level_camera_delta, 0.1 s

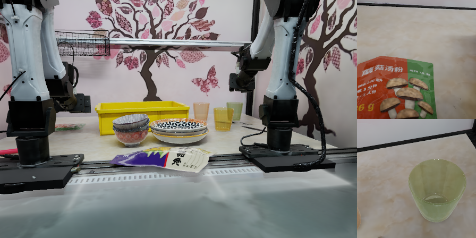R 262 53 1006, -3 45 89, 100 8 -1, 46. L -415 120 863, -27 37 89, 96 2 28, 93. Camera 216, 0 18 98, 100 0 0

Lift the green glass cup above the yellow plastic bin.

R519514523466496501499
